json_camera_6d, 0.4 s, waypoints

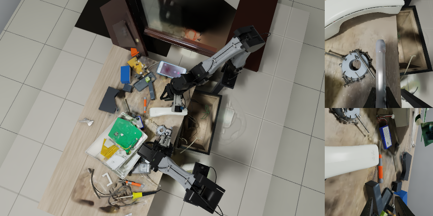R 8 -51 1082, -70 42 58, -69 -16 -71, 30. L 23 171 1090, 26 -37 89, 93 33 -13, 15. Camera 1153, -1 -23 -97
{"right": {"position": [0.008, -0.051, 1.082], "rotation": [0.203, 0.895, -0.396, -0.687, -0.158, -0.710], "gripper": 0.030}, "left": {"position": [0.023, 0.171, 1.090], "rotation": [0.244, -0.867, -0.435, 0.934, 0.330, -0.133], "gripper": 0.015}}

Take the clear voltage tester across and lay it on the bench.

{"right": {"position": [-0.077, -0.050, 1.087], "rotation": [0.345, 0.815, -0.466, -0.833, 0.038, -0.552], "gripper": 0.030}, "left": {"position": [0.024, 0.185, 1.123], "rotation": [0.296, -0.850, -0.437, 0.923, 0.372, -0.099], "gripper": 0.000}}
